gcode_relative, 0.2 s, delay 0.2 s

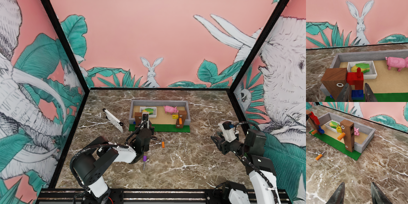R 245 -257 192, 73 45 -51, 52 -85 0, 42. L 371 103 149, 99 -1 -14, -2 -100 -5, 25. Camera -106 61 884, 64 0 -77, 1 -100 1

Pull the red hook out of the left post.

T1 G91 G1 X0.0 Y0.0 Z0.0 A0.0 B0.0 C0.0 S42.5
T2 G91 G1 X4.7 Y-0.4 Z-0.4 A0.0 B0.0 C0.0 S23.7
